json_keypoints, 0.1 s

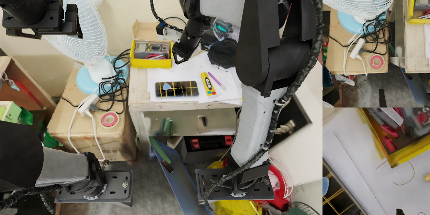R 413 -65 92, 19 21 -96, 85 -52 6, 34. L 279 241 293, 45 1 -89, 0 -100 -1, 93. Camera -86 8 550, 53 0 -85, -1 -100 -1
{"right": {"points": [390.3, -90.3, 207.0, 390.3, -51.0, 90.4, 436.5, -78.9, 93.5]}, "left": {"points": [224.5, 240.1, 400.5, 278.8, 184.2, 293.1, 278.8, 297.3, 293.8]}}

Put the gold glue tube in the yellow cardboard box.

{"right": {"points": [367.6, -126.6, 229.5, 385.1, -90.2, 112.5, 419.1, -140.0, 117.8]}, "left": {"points": [224.5, 240.1, 400.5, 278.8, 184.1, 293.2, 278.8, 297.3, 293.8]}}
